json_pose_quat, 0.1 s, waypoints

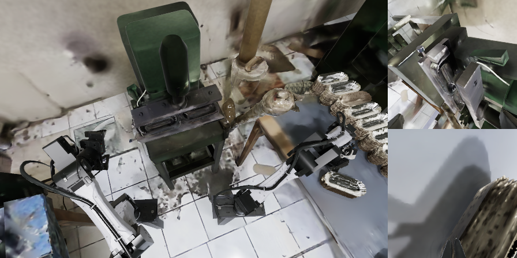R 112 -656 37, -58 -28 -77, -73 -25 64, 1. L 200 268 286, 75 -11 -65, 65 -8 76, 92. Camera -128 -48 984, 47 0 -88, -5 -100 -2
{"right": {"position": [0.112, -0.656, 0.037], "rotation": [0.299, 0.772, -0.535, -0.167], "gripper": 0.001}, "left": {"position": [0.200, 0.268, 0.286], "rotation": [0.317, 0.684, 0.599, 0.269], "gripper": 0.092}}

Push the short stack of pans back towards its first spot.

{"right": {"position": [0.100, -0.657, 0.035], "rotation": [0.286, 0.764, -0.550, -0.177], "gripper": 0.002}, "left": {"position": [0.199, 0.267, 0.285], "rotation": [0.318, 0.684, 0.599, 0.267]}}
